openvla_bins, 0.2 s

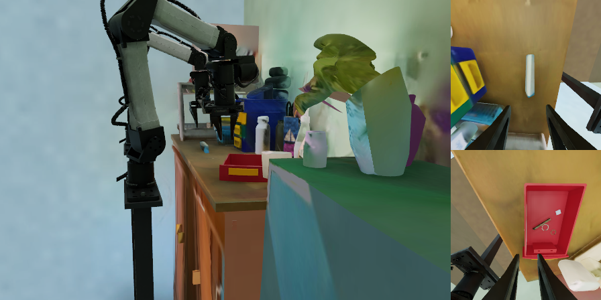R 3 -41 1011, 5 96 26, 99 -2 -12, 27. L -82 -100 1406, 5 99 10, -97 7 -22, 54. Camera 249, 1 -98 -17

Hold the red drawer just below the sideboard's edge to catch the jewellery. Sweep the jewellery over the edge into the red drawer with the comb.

128 128 128 128 128 128 75 128 128 128 128 128 128 149
